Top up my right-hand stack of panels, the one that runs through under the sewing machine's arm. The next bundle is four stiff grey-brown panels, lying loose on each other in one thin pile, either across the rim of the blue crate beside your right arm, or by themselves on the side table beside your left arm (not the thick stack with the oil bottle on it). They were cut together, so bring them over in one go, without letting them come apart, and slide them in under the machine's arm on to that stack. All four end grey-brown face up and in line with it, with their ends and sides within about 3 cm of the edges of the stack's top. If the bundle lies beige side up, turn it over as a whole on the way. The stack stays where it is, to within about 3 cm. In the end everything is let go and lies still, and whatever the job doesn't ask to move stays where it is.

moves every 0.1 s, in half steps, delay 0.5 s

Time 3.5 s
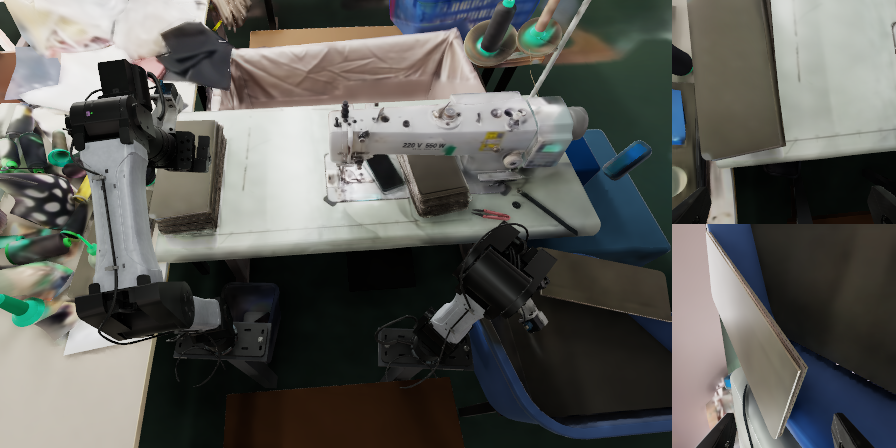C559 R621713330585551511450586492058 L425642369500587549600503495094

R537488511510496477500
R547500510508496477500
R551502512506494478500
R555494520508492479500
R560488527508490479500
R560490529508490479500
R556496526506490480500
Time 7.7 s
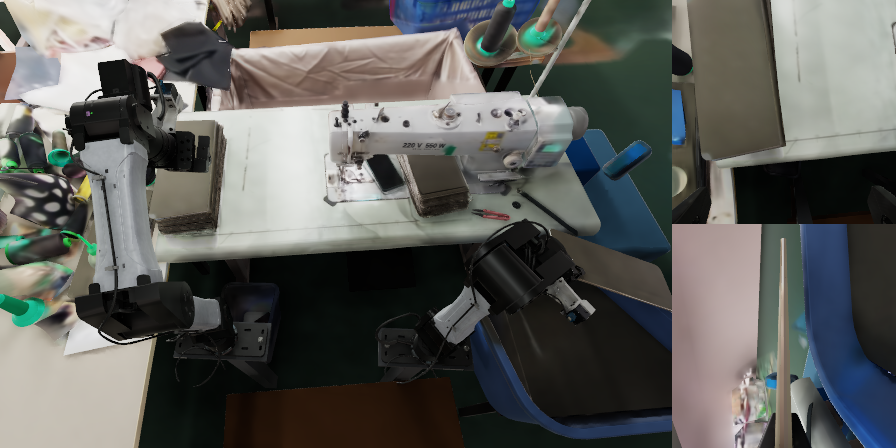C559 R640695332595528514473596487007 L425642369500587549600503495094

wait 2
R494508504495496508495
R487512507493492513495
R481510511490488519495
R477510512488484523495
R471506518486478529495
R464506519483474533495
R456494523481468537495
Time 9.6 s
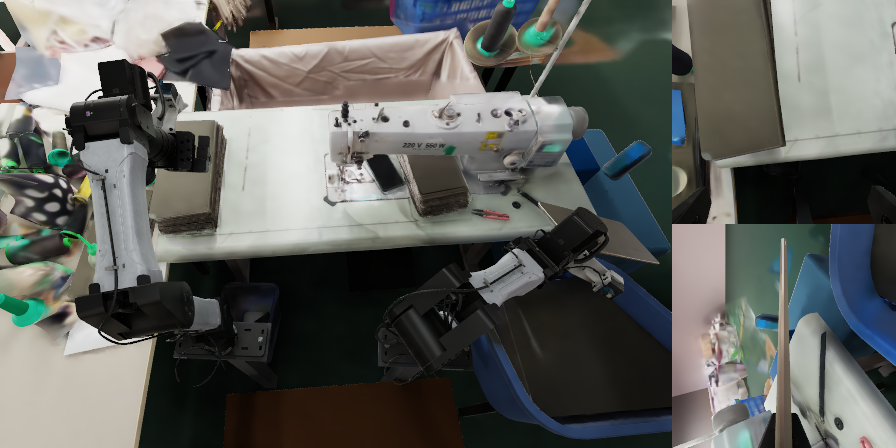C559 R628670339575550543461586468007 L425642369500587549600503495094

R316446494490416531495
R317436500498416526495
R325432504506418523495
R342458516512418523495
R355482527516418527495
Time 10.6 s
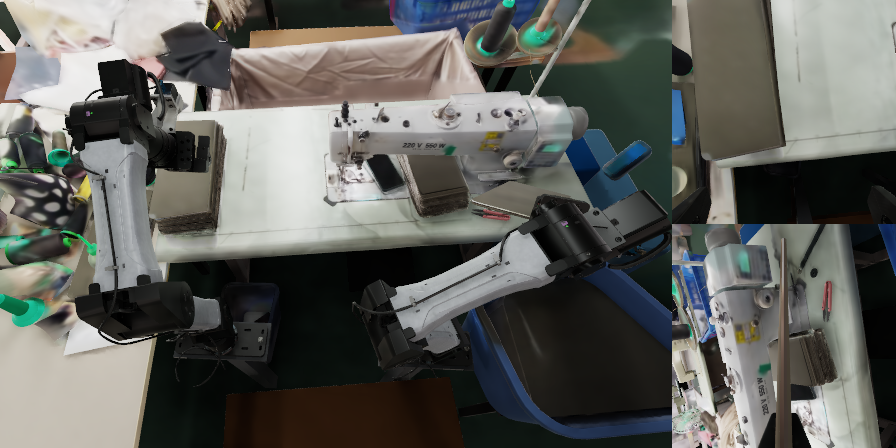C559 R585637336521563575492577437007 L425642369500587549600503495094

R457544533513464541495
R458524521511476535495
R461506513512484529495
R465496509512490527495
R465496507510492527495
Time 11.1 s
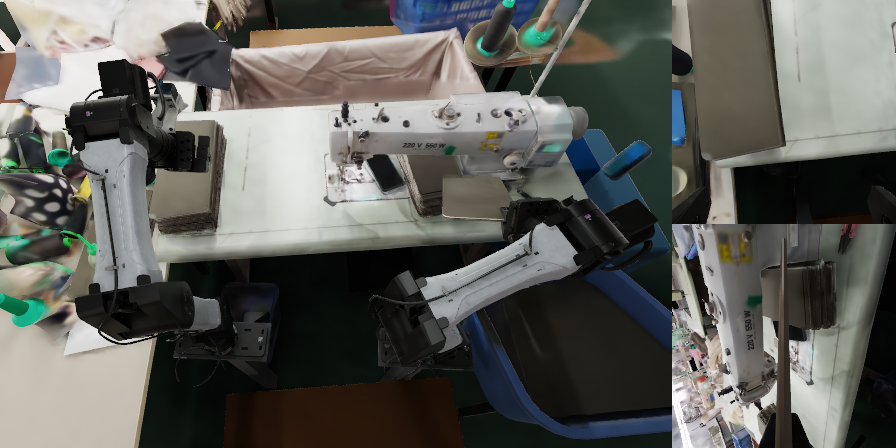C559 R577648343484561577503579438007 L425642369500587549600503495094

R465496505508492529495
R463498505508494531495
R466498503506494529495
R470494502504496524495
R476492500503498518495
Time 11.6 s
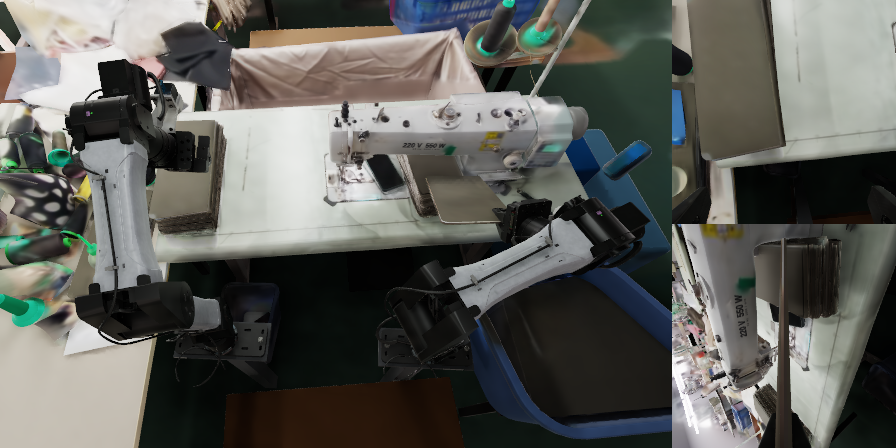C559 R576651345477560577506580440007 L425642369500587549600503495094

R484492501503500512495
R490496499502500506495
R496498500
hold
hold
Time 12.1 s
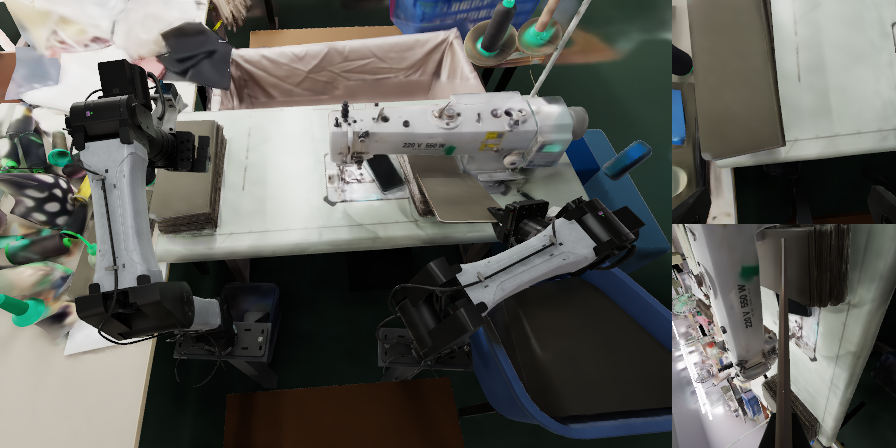C559 R573652346470555578500582442007 L425642369500587549600503495094

hold
hold
R503506508502506494495
R507510517507512489495
R502516522513514483495
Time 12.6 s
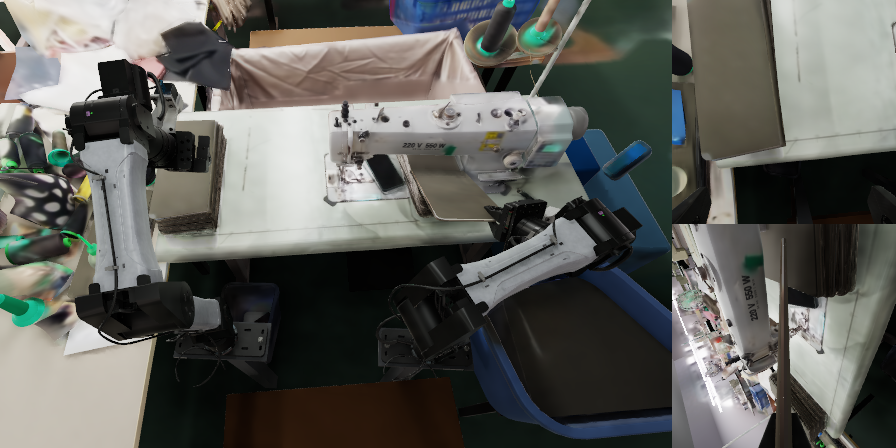C559 R572651346468553578497582443007 L425642369500587549600503495094

R500514526518516479495
R495516532524516478495
R493518536528516478495
R497518540532514478495
R505514544536512479495
R518512550538510479495
R528508554542508479495
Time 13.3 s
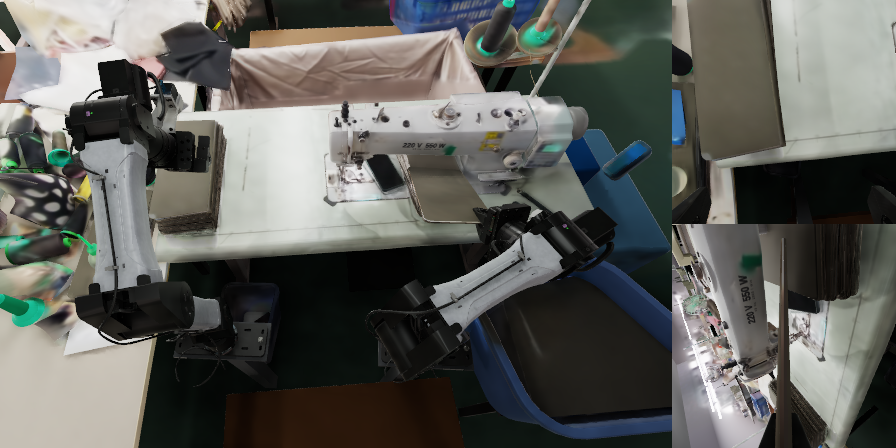C559 R566656348473550582499585448007 L425642369500587549600503495094

R542504557542506481495
R545496560542504479495
R551484560542500479495
R553482560542494479495
R561480565540492479495
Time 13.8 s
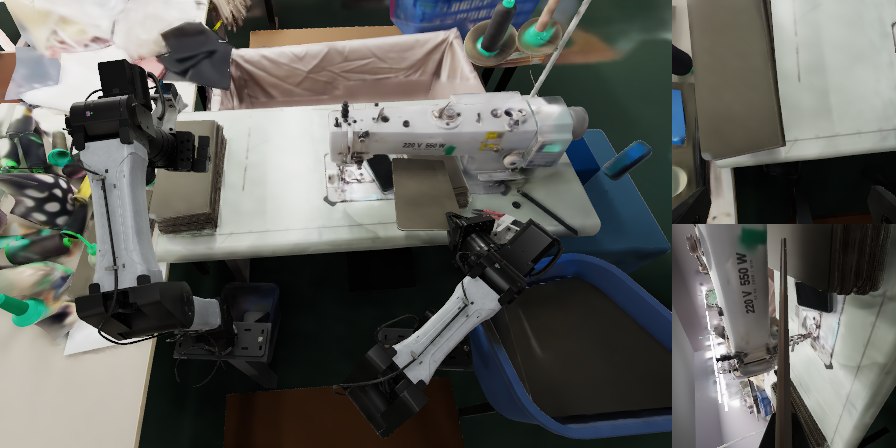C559 R558669353473535589501593464007 L425642369500587549600503495094

R565478565538492479495
R568474574538492477495
R570474578538492477495
R570474584538492477495
R569478590538494477495
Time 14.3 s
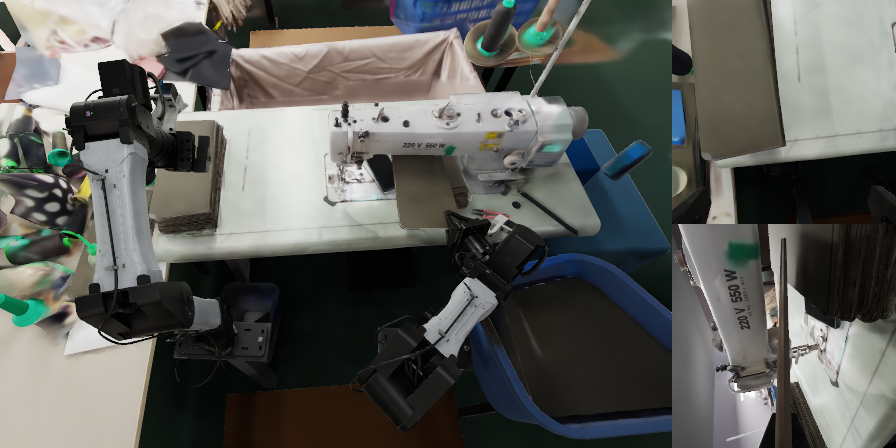C559 R563678361467525591497596473007 L425642369500587549600503495094

R560490583536496479495
R550502574534496481495
R546506558529500482495
R545510546525502486495
R541512535519506489495
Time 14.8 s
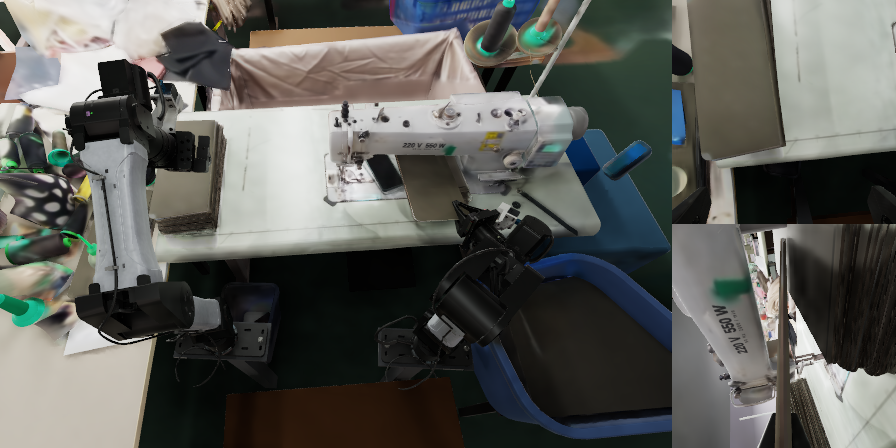C559 R572685374457515589494598480007 L425642369500587549600503495094

R540518527515510493495
R534510521510512495540
R531504516506514494540
R531496514506516494540
R531492514507516491540
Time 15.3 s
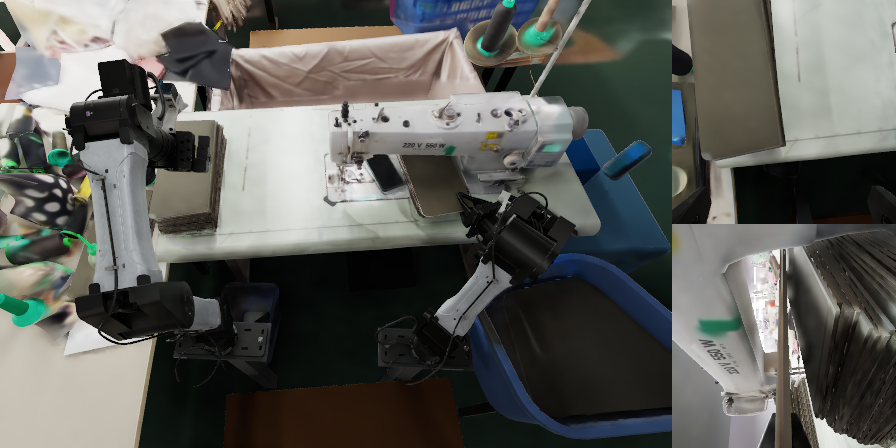C559 R576692383450506586497600491007 L425642369500587549600503495094

R531496514507516492540
R529502514502518494523
R533534517490524501508
R535554517484528503500
R535562491476534496500
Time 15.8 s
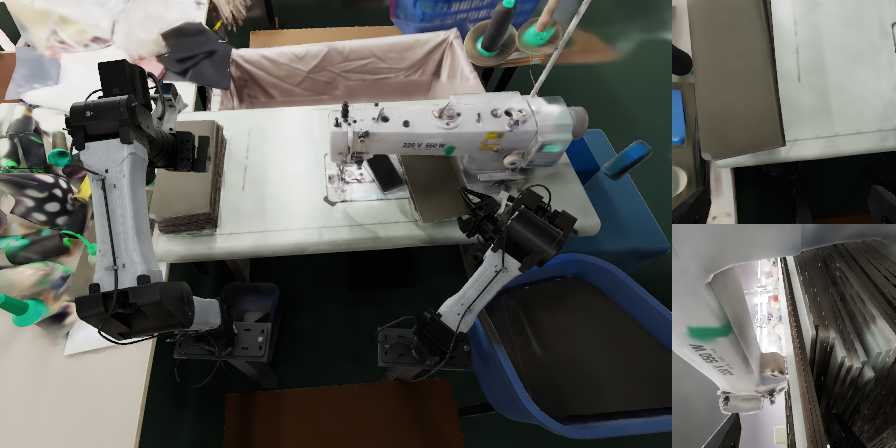C559 R577694384447503585498600494072 L425642369500587549600503495094

R535572465467544491500
R535568443462548479500
R537544433469542457500
R539518435479532432500
R531520432478524420500
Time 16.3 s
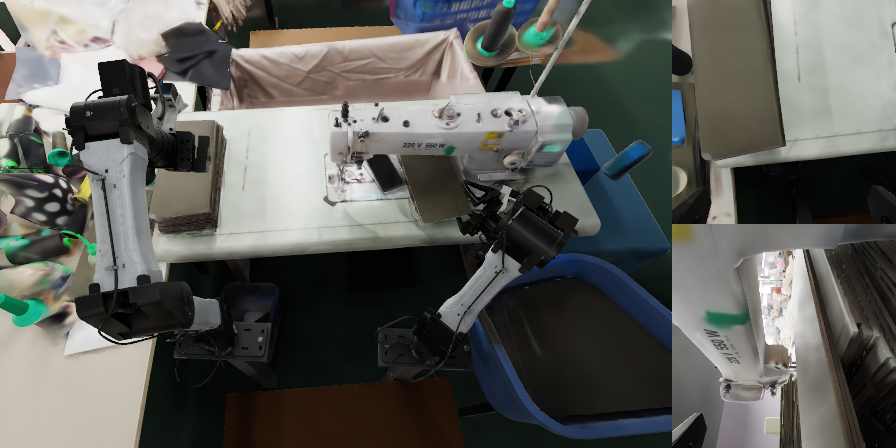C559 R577691383445502583504600500093 L425642369500587549600503495094

R519532433475510414500
R513538437473498410500
R510544449471484403490
R513540459470472397490
R513536467470462393487
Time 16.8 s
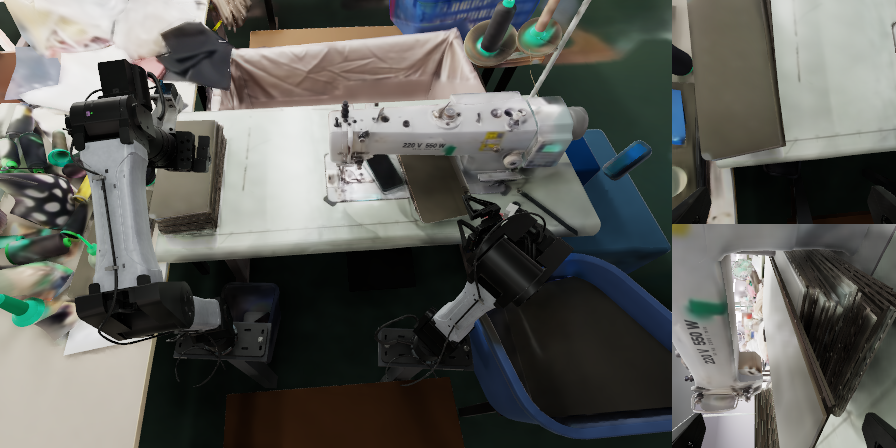C559 R578693371464522591523596486094 L425642369500587549600503495094

R510534471468456391492
R504536470467452389488
R508534469467450389492
R504522476472454397489
R499510486479456406492
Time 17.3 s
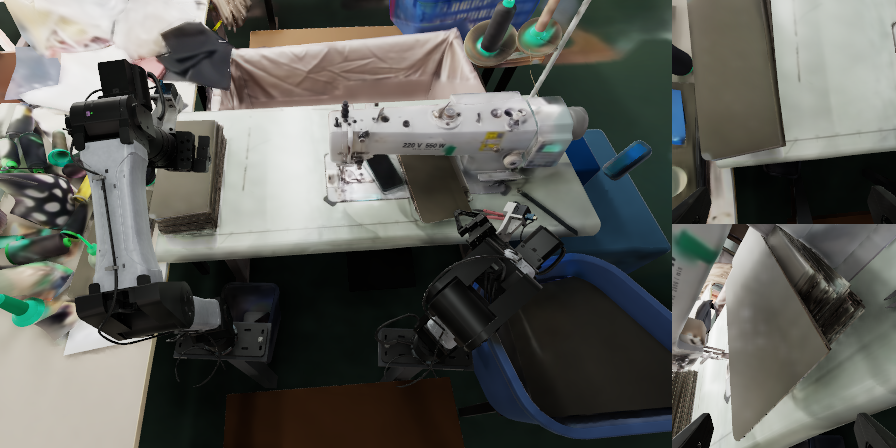C559 R577693364471545584571570487081 L425642369500587549600503495094

R509506489485472431500
R527506490488490453500
R539508493490504469500
R541506495492508477500
R538502499494508479500
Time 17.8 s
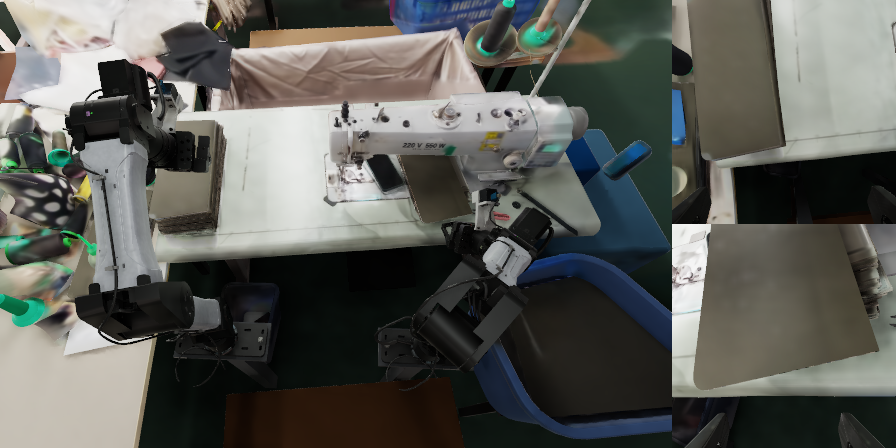C559 R568695361475569568597516518062 L425642369500587549600503495094

R536500499493510481500
R532500501495508486500
R524502498495508490500
R516504499496506494500
R510504499
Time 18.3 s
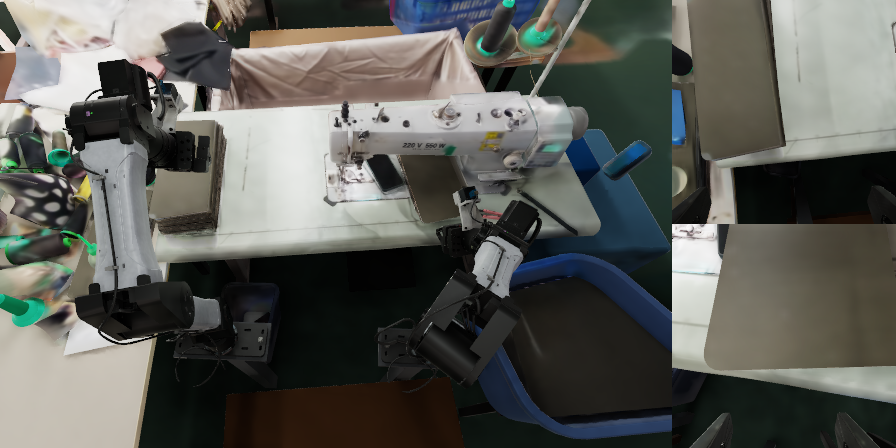C559 R569696360479573565597507523062 L425642369500587549600503495094

R506502500
hold
hold
hold
hold
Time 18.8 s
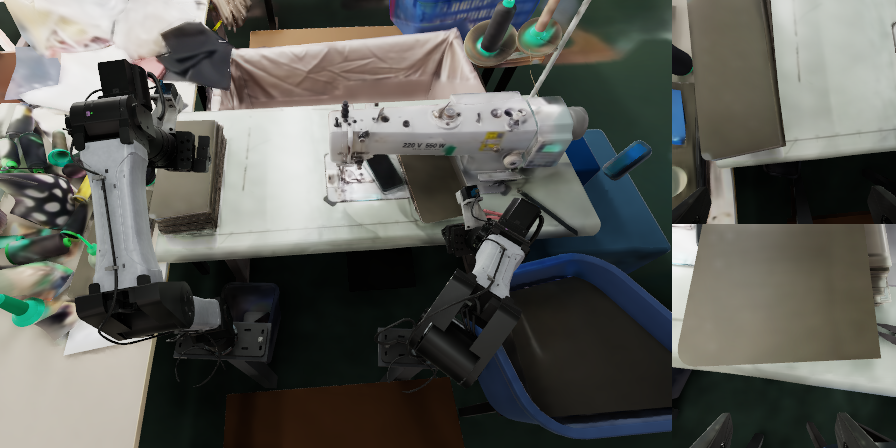C559 R572696360486576564598501520062 L425642369500587549600503495094

hold
hold
hold
R490512519500498500514
R485522537500496498514
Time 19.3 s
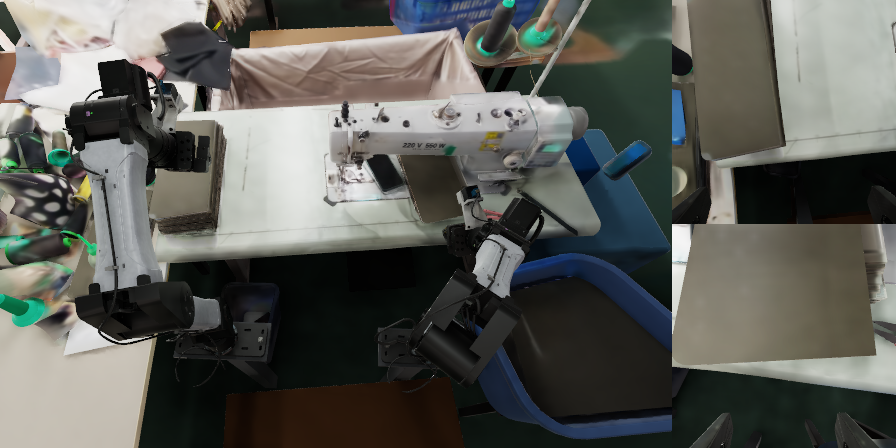C559 R573696360487576564598501520062 L425642369500587549600503495094

R482528549498496498511
R482526551498496498500
R494514554
R501502558500502496500
R507494565500502496500
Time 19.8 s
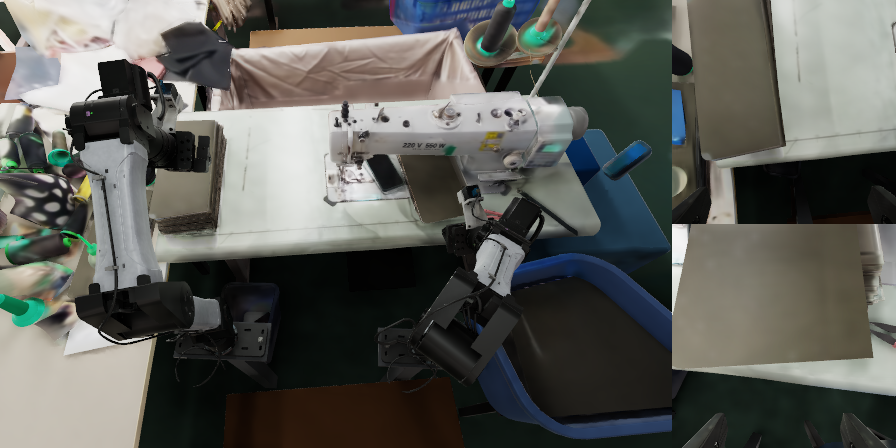C559 R572697362486576564598501521075 L425642369500587549600503495094

R505490567
R503492564500502496500
R499492560500500498500
R500486556
R500478552
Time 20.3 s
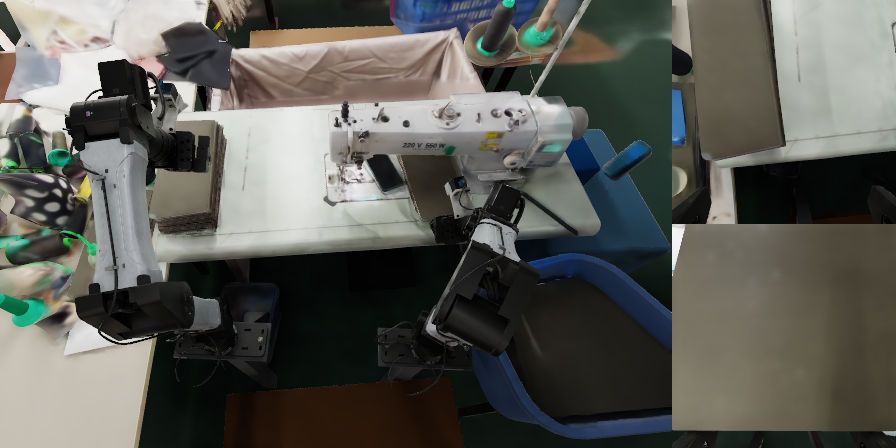C559 R569702372483578560597502524079 L425642369500587549600503495094

R500470550
R500466550504500496500
R495478534502498498500
R491492513500496500500
R488510469492496501500
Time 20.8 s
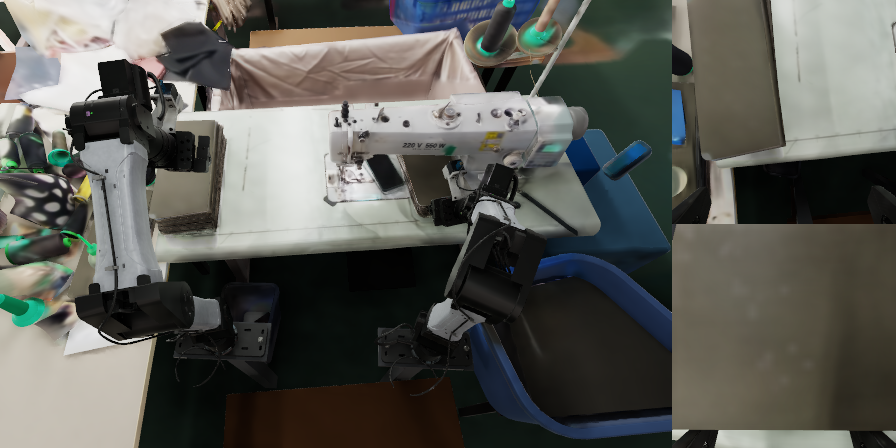C559 R570700384484579559597502524079 L425642369500587549600503495094

R489518437488496505500
R489504415486494505500
R489486411488494505500
R486476429494492506500
R493454441500494502500
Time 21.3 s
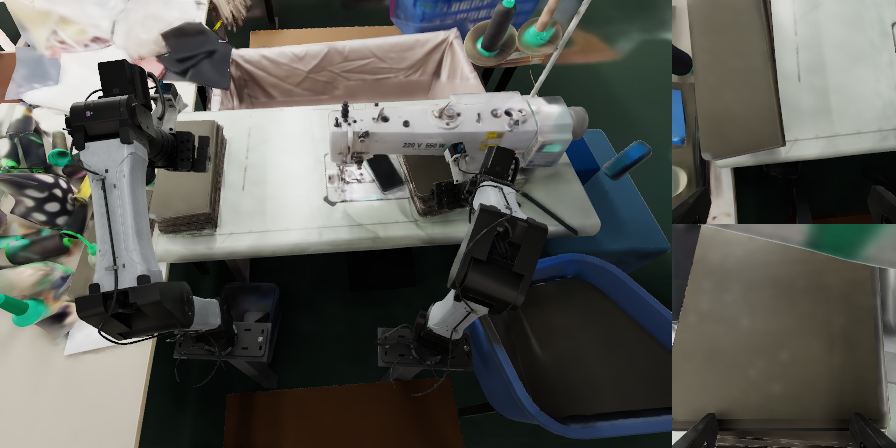C559 R571696389484577562597500525079 L425642369500587549600503495094

R504434446506498498500
R501446458
R494462475504496500500
R485488489500492502500
R485502491496494504500
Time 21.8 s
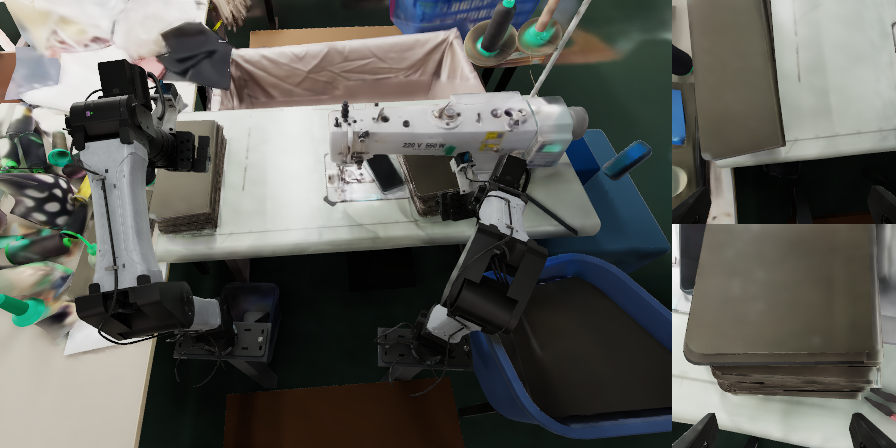C559 R573691377484579559597502523079 L425642369500587549600503495094

R487500493498494502500
R488498495500494502500
R490496497
R492496499
R496496500
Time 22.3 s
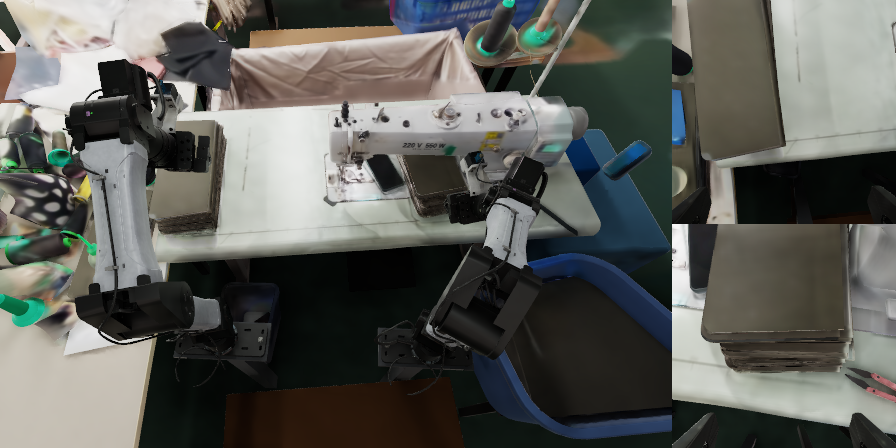C559 R574685373486578561598500522079 L425642369500587549600503495094

R498496500
R500496502
R500496502
R500496500
R500496500
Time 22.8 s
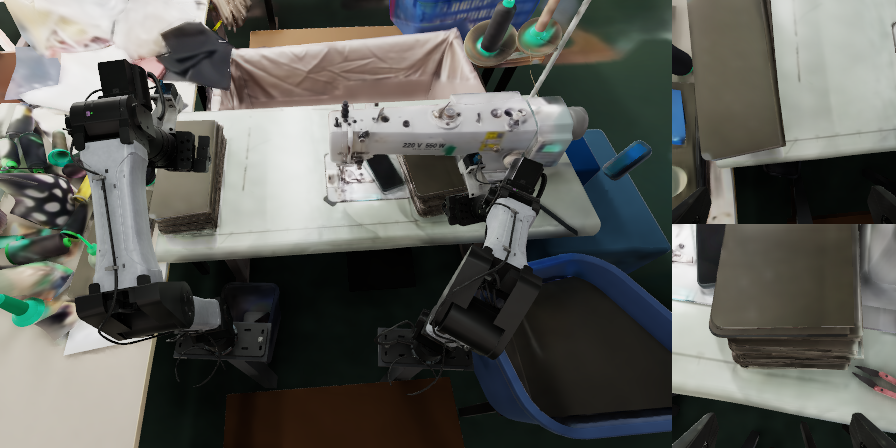C559 R573685372484578560597501524079 L425642369500587549600503495094

hold
hold
hold
hold
hold
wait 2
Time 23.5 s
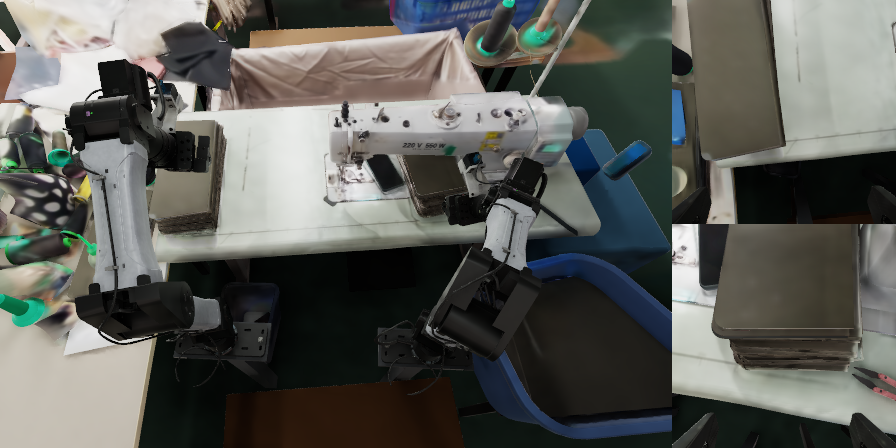C559 R573685372484578561597501524079 L425642369500587549600503495094

hold
hold
hold
hold
hold
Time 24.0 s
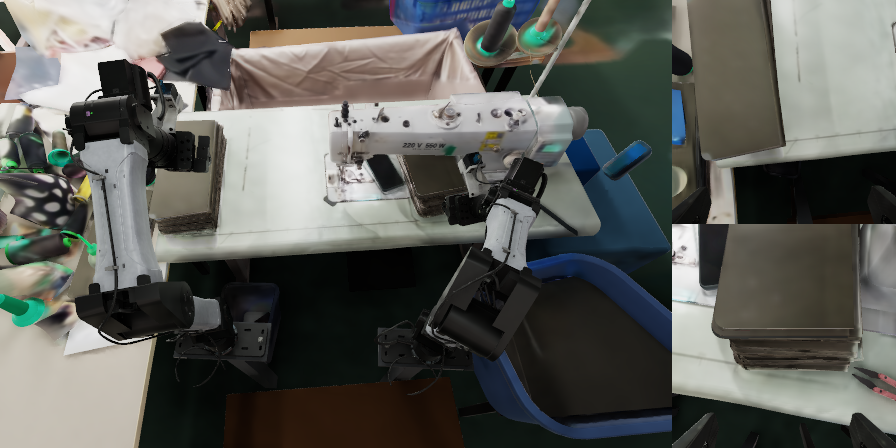C559 R573685372484578561597501524079 L425642369500587549600503495094

hold
hold
hold
hold
hold
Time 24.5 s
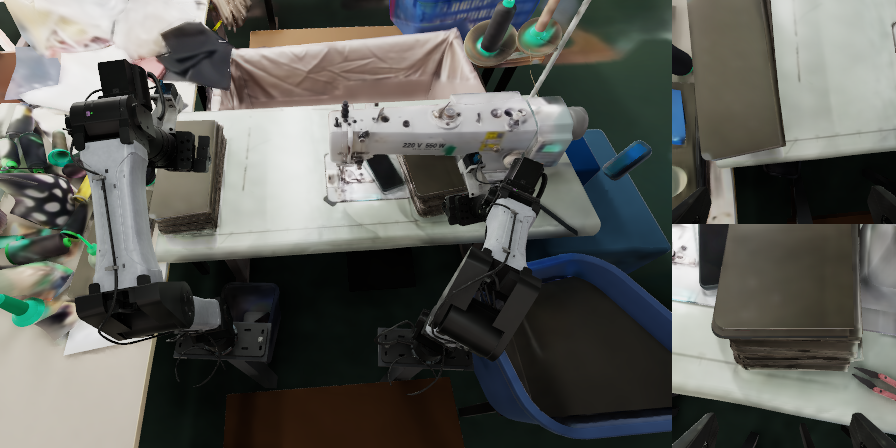C559 R573685372484578561597501524079 L425642369500587549600503495094

done
